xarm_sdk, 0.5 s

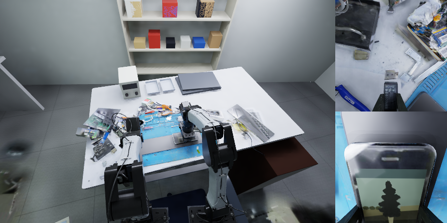R 389 -73 30, 2 1 -100, -98 -18 -2, 67. L 332 254 71, 33 41 -85, 80 -60 2, 16. Camera -42 64 806, 63 -4 -78, -4 -100 2
right.set_servo_cartesian([388.9, -73.0, 29.7, -178.7, 0.4, -79.7])
right.set_gripper_position(617)
left.set_servo_cartesian([331.5, 254.4, 71.0, 178.9, -31.6, 53.5])
left.set_gripper_position(150)

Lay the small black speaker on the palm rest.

right.set_servo_cartesian([385.3, -70.4, 24.8, -179.4, 0.4, -79.9])
right.set_gripper_position(303)
left.set_servo_cartesian([331.5, 254.4, 71.1, 179.0, -31.5, 53.3])
left.set_gripper_position(0)
